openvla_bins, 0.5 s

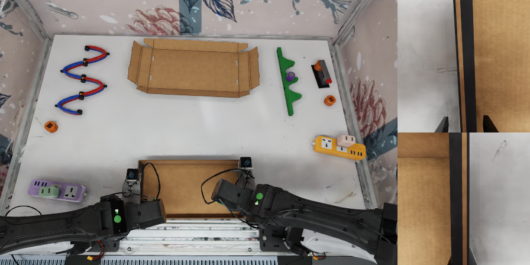R 128 184 813, -1 3 100, 100 0 1, 8. L -183 214 792, -3 4 100, 100 5 3, 34. Camera 847, 2 -38 -92

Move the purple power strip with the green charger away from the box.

128 128 128 128 128 128 4 121 101 68 126 122 125 95
